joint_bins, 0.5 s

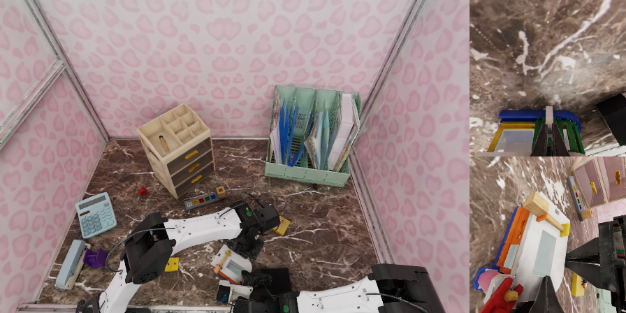R joints 92 67 18 -9 48 -13, 119 -77 76, 74 38 -56, 66 -20 73, 0. L joints -62 126 101 -64 1 -30, 192 -77 56, -1 -2 -100, -54 -84 2, 7. Camera -103 -57 912, 63 2 -77, 1 -100 -1

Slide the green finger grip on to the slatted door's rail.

128 127 127 129 128 127 0 127 128 128 129 128 126 0
